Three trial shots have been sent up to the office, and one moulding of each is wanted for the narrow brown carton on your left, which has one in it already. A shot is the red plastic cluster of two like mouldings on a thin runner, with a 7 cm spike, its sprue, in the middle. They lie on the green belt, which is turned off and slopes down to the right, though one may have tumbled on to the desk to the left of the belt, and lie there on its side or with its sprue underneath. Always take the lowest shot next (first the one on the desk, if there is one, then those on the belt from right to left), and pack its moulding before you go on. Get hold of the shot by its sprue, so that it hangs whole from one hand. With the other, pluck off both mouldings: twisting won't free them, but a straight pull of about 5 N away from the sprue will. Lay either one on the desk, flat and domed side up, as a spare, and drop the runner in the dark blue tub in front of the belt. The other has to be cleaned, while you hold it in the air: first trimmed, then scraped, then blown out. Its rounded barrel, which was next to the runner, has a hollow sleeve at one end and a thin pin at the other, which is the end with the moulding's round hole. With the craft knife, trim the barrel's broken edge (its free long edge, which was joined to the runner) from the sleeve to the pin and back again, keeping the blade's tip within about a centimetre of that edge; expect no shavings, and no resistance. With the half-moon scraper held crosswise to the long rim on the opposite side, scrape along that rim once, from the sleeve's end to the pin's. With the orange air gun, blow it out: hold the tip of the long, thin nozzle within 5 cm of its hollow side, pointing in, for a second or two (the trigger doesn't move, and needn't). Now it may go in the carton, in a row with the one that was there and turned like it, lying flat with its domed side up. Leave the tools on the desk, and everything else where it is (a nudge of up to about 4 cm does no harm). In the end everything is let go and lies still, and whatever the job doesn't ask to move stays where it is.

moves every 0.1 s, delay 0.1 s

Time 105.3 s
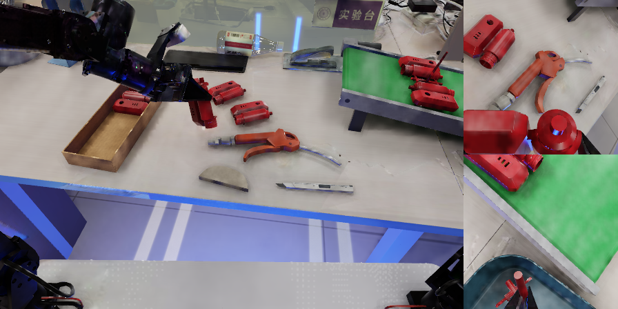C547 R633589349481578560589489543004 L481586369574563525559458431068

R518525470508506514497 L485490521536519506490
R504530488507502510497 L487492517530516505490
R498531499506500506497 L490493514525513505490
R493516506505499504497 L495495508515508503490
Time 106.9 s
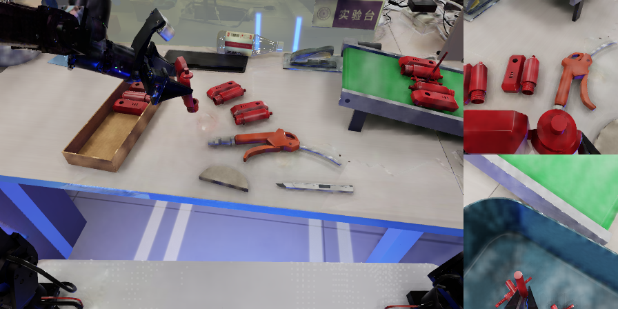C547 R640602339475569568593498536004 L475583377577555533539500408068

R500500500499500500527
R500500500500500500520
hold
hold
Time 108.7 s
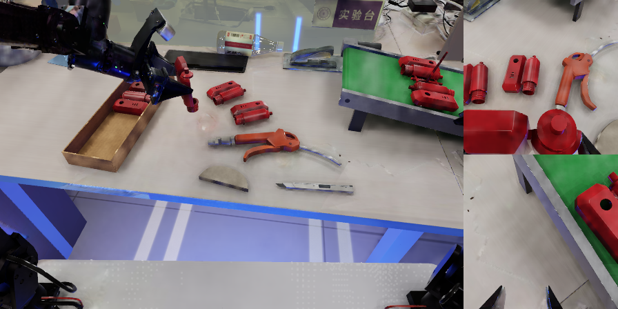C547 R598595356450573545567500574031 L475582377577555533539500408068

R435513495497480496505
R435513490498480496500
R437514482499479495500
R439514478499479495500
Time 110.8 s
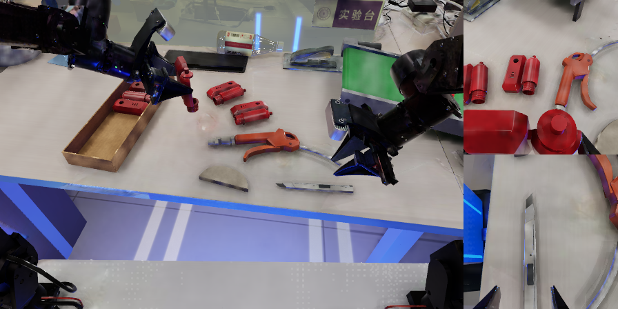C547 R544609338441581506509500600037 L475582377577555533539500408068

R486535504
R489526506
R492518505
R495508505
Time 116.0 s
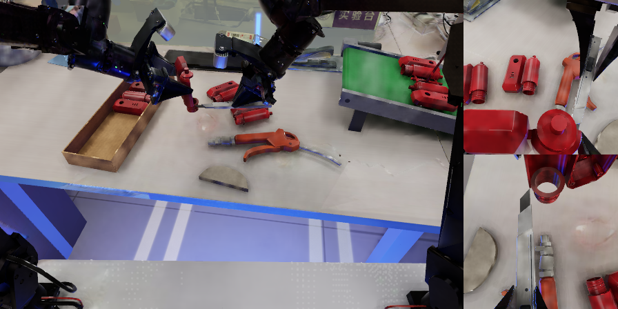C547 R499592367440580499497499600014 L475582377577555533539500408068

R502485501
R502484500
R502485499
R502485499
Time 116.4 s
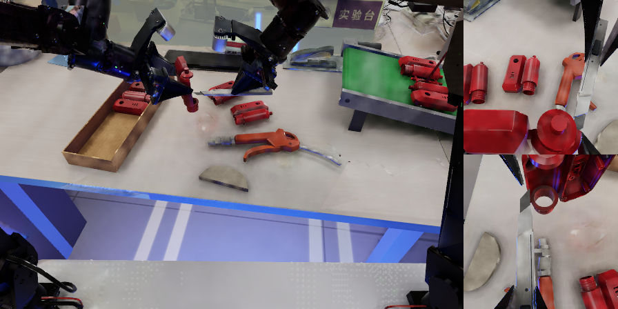C547 R499585368439579500498499600014 L475582377577555533539500408068

R502485500
R502487500
R502489500
R501496500
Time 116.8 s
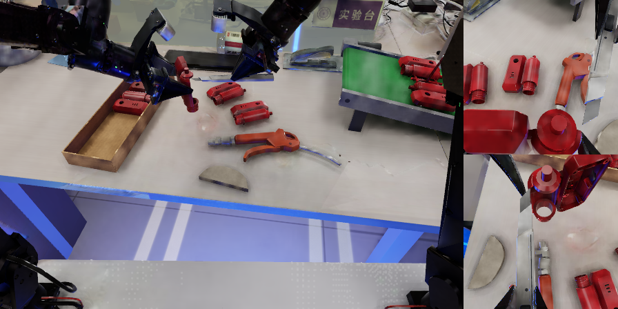C547 R499578368439579500498498600014 L475582377577555533539500408068

R501502500
R501513501
R501521502
R501526503
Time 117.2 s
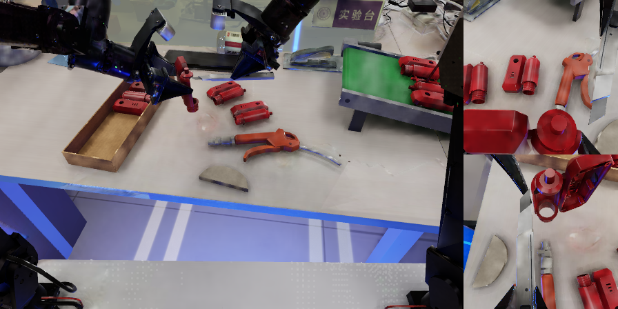C547 R499579367440580498497500600014 L475582377577555533539500408068

R500524505
R501523505
R501524505
R501523505
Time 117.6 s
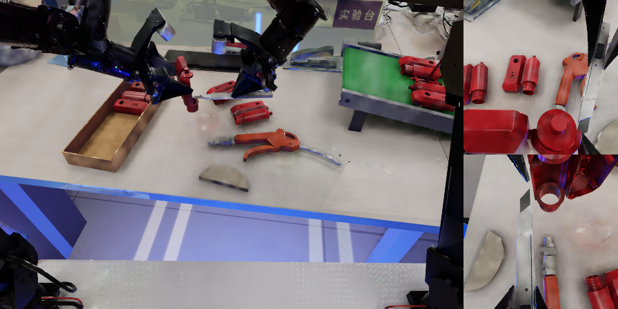C547 R499588367440580497497501600014 L475582377577555533539500408068

R501521505
R501513505
R501506504
R513503504
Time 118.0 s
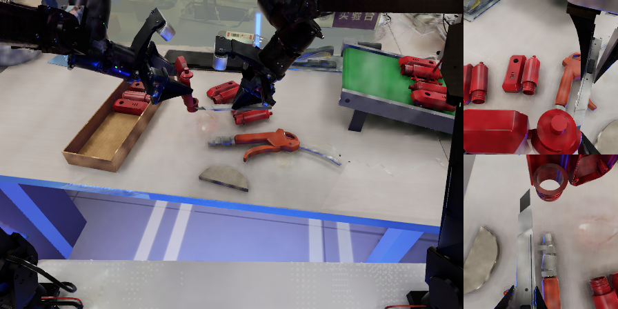C547 R499594367440580498498501600014 L475582377577555533539500408068

R525503504
R541506497501501499490
R549511488501502500490
R551519476501503500490
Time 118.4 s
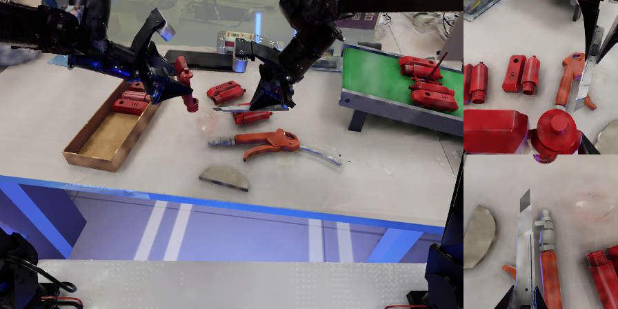C547 R508595367441581500500500600014 L475582377577555533539500408068

R549524469502503500490
R544528462502503500490
R541530460502504500490
R534532461502503500490
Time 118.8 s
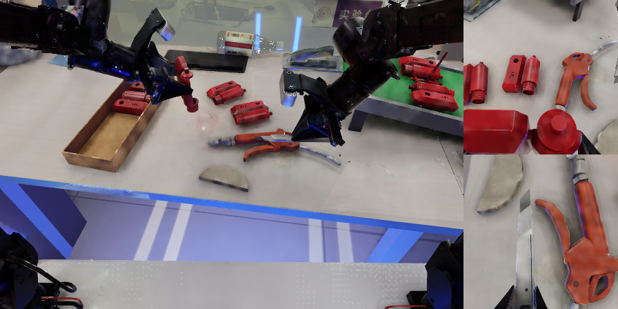C547 R529605352441581503506501600014 L475582377577555533539500408068

R528533463501503500490
R516531478
R507529491
R501523501
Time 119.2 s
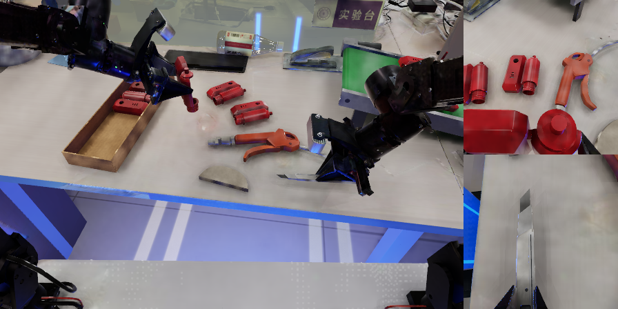C547 R538615339442581505511501599014 L475582377577555533539500408068

R500519501
R500511501
R500506500
R500503500
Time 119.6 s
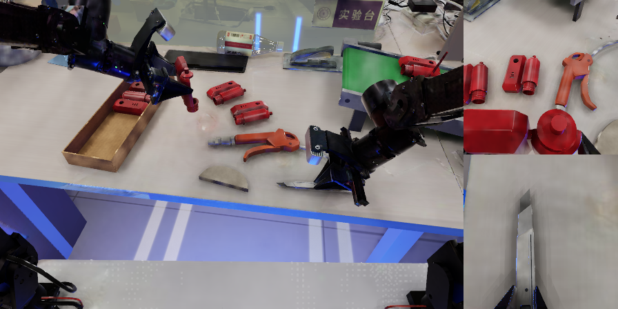C547 R538622339441581507510499599014 L475582377577555533539500408068

R501503499
R501503499
R500503498
R500502499
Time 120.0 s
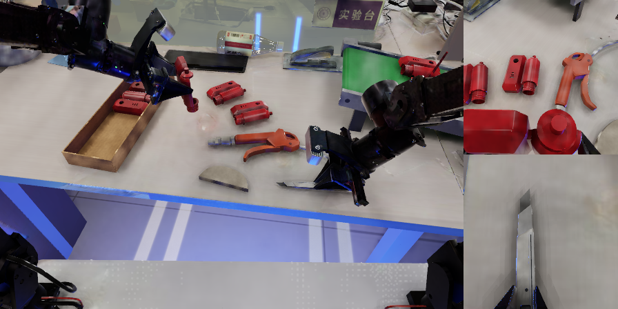C547 R538622339441581507510499599014 L475582377577555533539500408068

hold
hold
hold
hold
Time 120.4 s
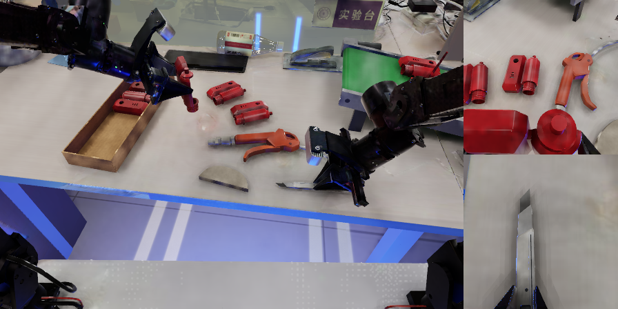C547 R538622339441580506510500600014 L475582377577555533539500408068

R501501500500500500527
R501501500500500500527
R501501500500500500521
hold
hold
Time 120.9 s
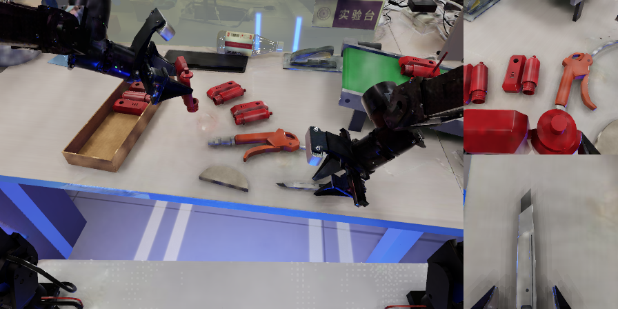C547 R538622339441580506509500600039 L475582377577555533539500408068

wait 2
R505488499
R508475499
R495472503500502498506
R480478506499504496506
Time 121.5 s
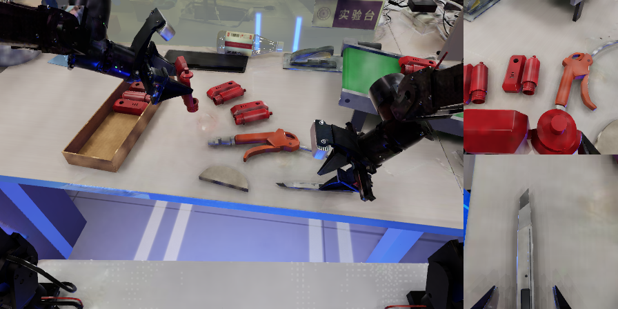C547 R540619339441581507510499599039 L475582377577555533539500408068

R456483510498510496513
R440484513499515497511
R431482509501517501514
R431480505501518505509
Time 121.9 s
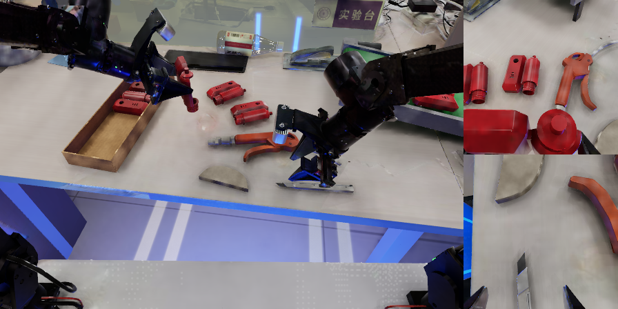C547 R523612342447584511519498598056 L475582377577555533539500408068

R444482501501515507508
R458484500500513507505
R479489501500508504500
R490492502501504503500
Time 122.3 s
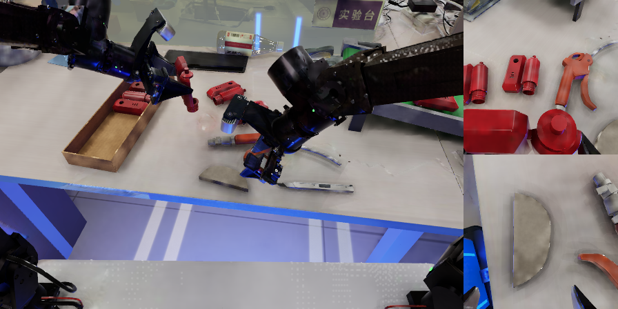C547 R504607342446582520533499594066 L475582377577555533539500408068

R497496503
R497496502
R497496501
R497496501
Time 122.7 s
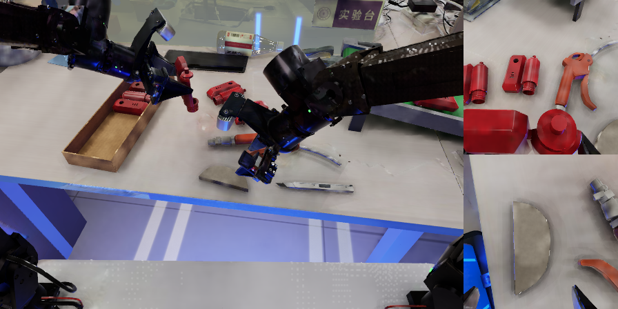C547 R503607343446581522536499593066 L475582377577555533539500408068

R497496501
R498497501
R499497501
R499498501
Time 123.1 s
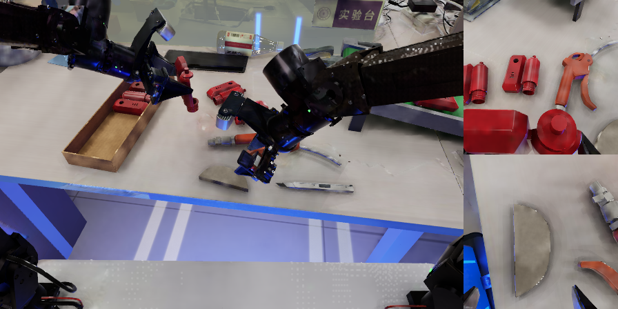C547 R503606343445581522536499593066 L475582377577555533539500408068

hold
hold
hold
R495513502500499500500
R490526505500498500500
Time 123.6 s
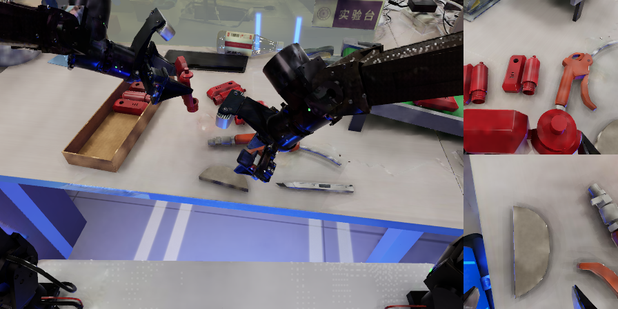C547 R502606344445580523536498593066 L475582377577555533539500408068

R487537505
R486538505500497500500
R488528504
R492520503
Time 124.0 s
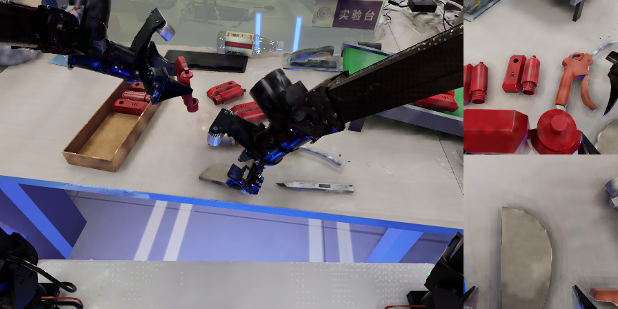C547 R498617345445581521535499594066 L475582377577555533539500408068

R495510500
R499506498
R500503498499500500460
R501503498499500500460
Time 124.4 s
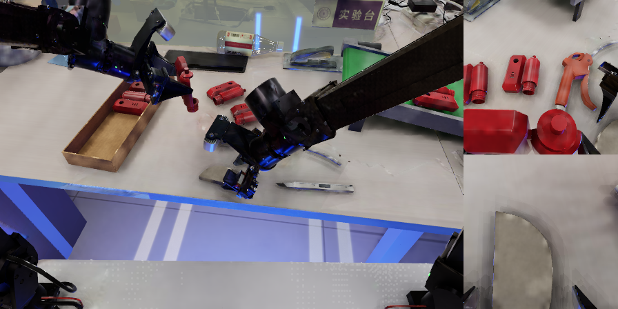C547 R496622346444580522534498594066 L475582377577555533539500408068

R501504498499499500460
R501504498499499500462
R501503498499500499462
R502503498499500499462
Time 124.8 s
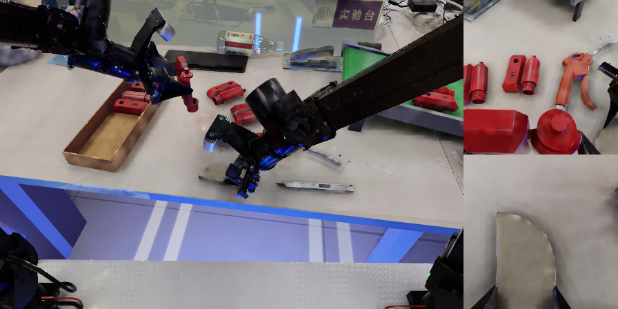C547 R496621346443579521533499594039 L475582377577555533539500408068

R502503498
R502503498
R502503498
R502503498
R502502498
R502502499
R502502499
R502502498
R502502499
R502502499
R502502499
R502488499
R502475500
R506457516497507504490
R505441536498513510490
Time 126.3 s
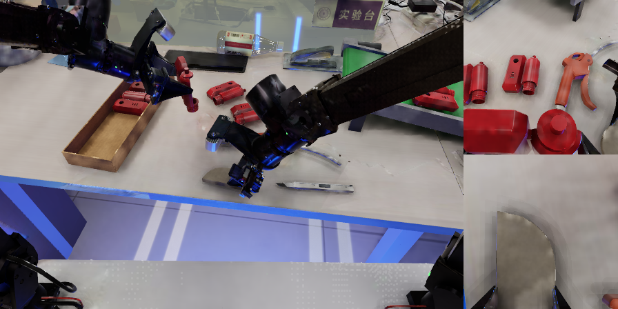C547 R498619345446582518534502594039 L475582377577555533539500408068

R508434550495517515490
R508435553491518517490
R504441558486518519490
R498447561483517520490
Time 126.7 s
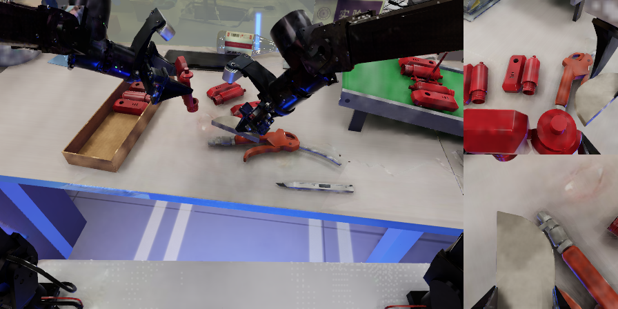C547 R503598363440576523553517583039 L475582377577555533539500408068

R483469561480512519490
R471486560478508519490
R463508543480504516490
R462516530483501513490
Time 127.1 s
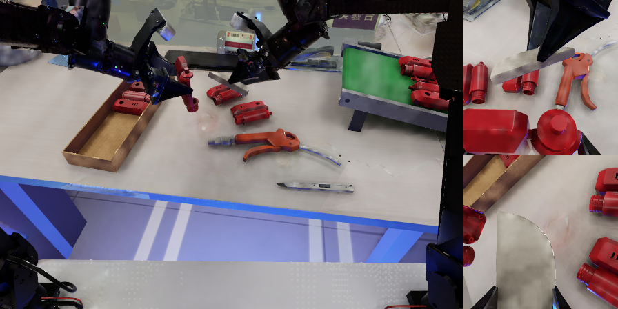C547 R498593386428568513559549564039 L475582377577555533539500408068

R466507511491499509490
R471496498497499507490
R481484498503499506490
R489483503505500505490
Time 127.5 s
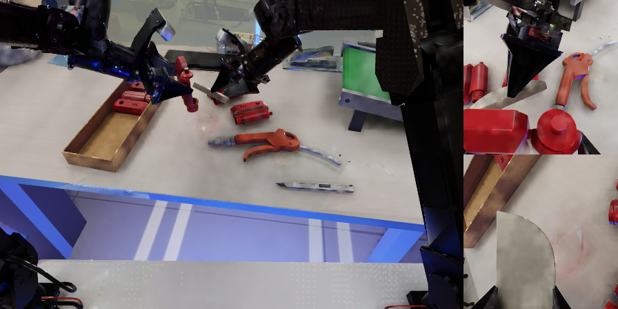C547 R489601389425566503557563554039 L475582377577555533539500408068

R495483507505500505490
R496483507506500505490
R495482507506500505490
R495482507506500505490
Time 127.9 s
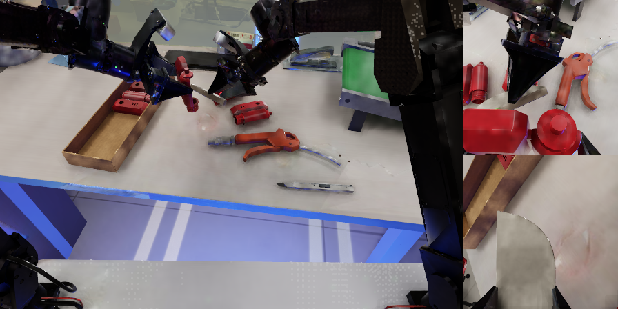C547 R488601389424565503556563553039 L475582377577555533539500408068

R496485505504499504490
R497491503503499502490
R499496501
hold
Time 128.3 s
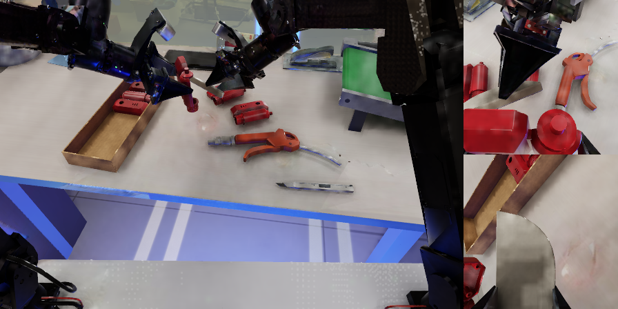C547 R487597390422562505553563556039 L475582377577555533539500408068

hold
hold
hold
R493502492
R486503484500501499490
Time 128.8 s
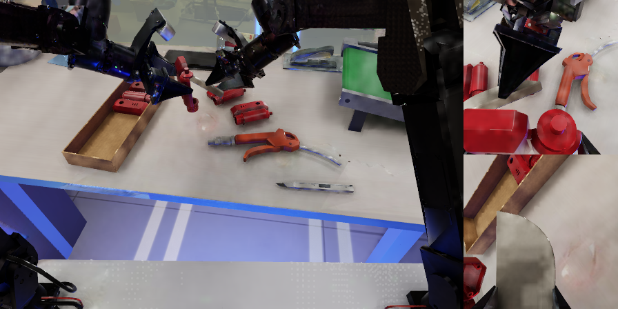C547 R486597390421562505553563557039 L475582377577555533539500408068

R484503483
R487502488
R495502497
R498501498
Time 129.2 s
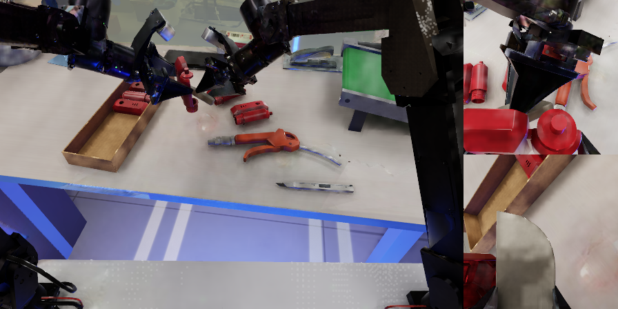C547 R482598385422562506554562557039 L474583377577555533540500408068

R499495498
R499488498
R499483498
R499481497
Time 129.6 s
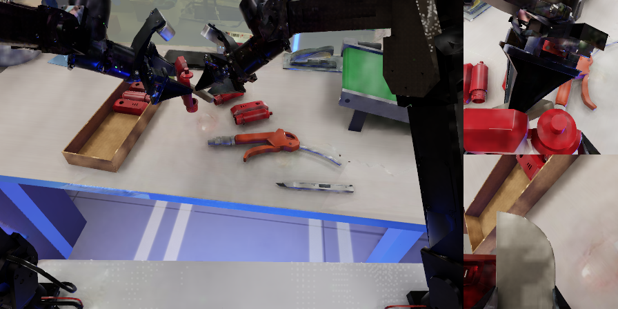C547 R482595385422562506554562557039 L474583377577555533540500408068

R499482497
R499482497
R499481496
R500482496
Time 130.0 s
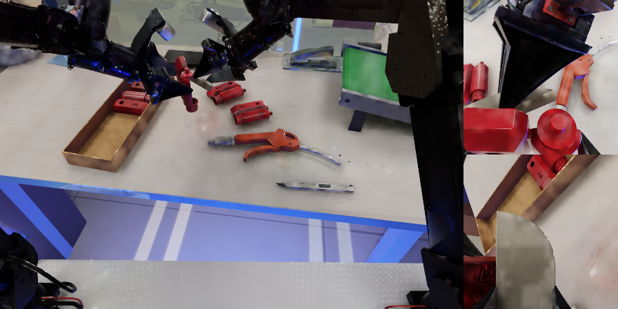C547 R481588385422562507554561557039 L474583377577555533540500408068

R499482496
R499482496
R499483496
R499484496
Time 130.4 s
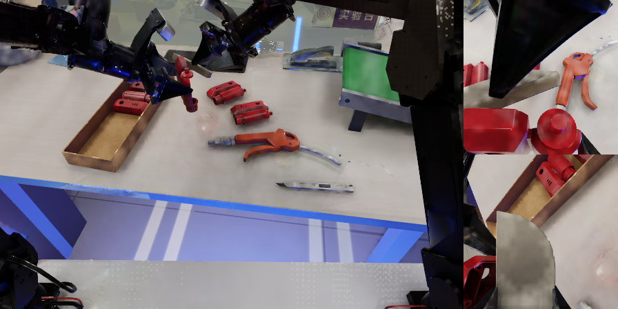C547 R481581385422562507555561557039 L474583377577555533540500408068

R499492496
R499500496497500500490
R511504501497500500490
R522504507
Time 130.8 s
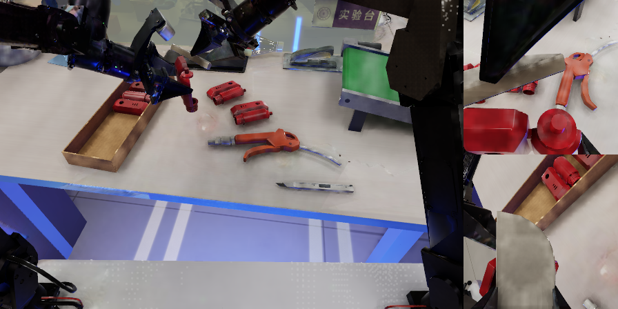C547 R482577385422562507554562557039 L474582377577555533540500408068

R538508507501500497490
R546513503505500494490
R542527483511498489490
R535539468517496486490
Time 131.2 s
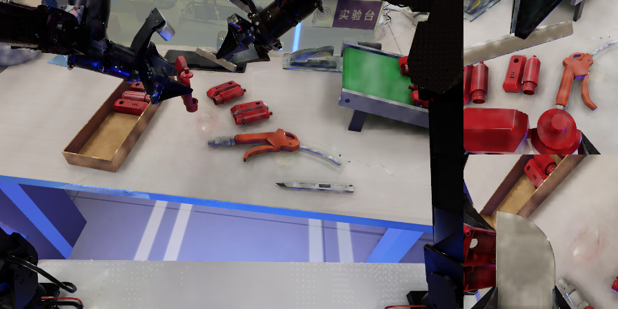C547 R496581385425565509557558558039 L474582377577555533540500408068

R521546458521491485490
R512547456523488485490
R500547453523484485490
R492545452523481486490
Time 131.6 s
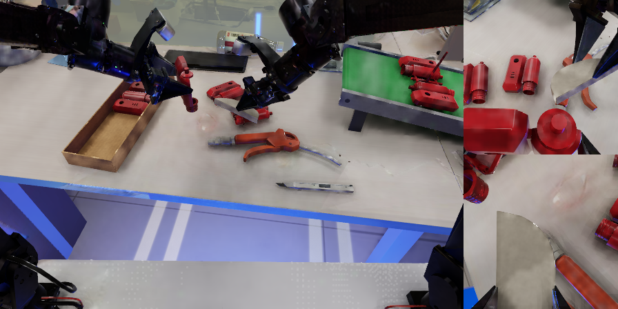C547 R503598366437576516557532576039 L474582377577555533540500408068

R485540456522480488490
R482535460520480490490
R486531477514487494490
R492530491508493497490
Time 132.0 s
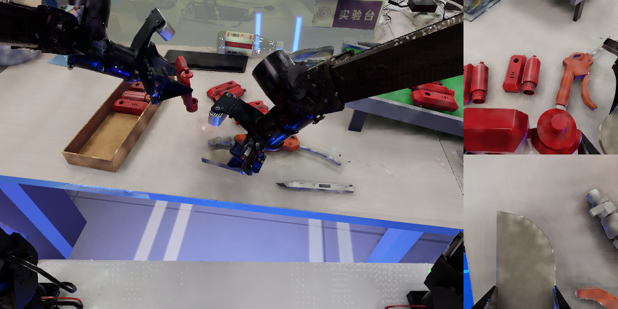C547 R497613347443580518536505593039 L474582377577555533540500408068

R498526502504499498490
R500523502
R501513502
R501508501
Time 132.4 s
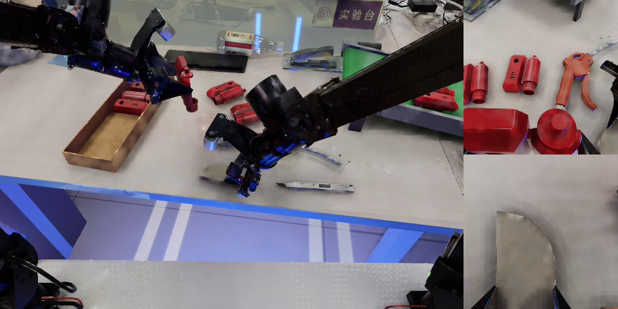C547 R496621346443580520533500594039 L474582377577555533540500408068

R501504501
R502505501
R502505501
R502505501
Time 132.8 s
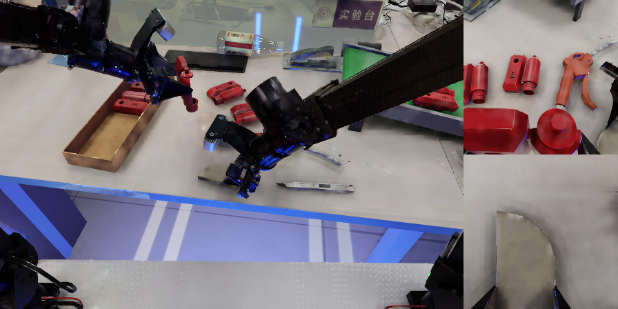C547 R496621346443580520533499594039 L474582377577555533540500408068

R502504500
R501502500
R501502500
R501502500
R501502500
R501502500
R501502499
R501502499
R502502499
